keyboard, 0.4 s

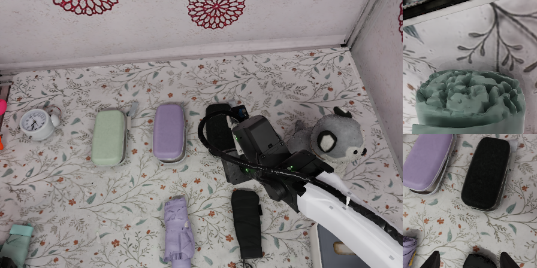R 70 673 307, -26 82 51, 94 9 34, 56. L -465 811 85, 19 98 9, -97 17 16, 60. Camera 833, -1 88 48, 100 1 0

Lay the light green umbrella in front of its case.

L> d1 r2 x28
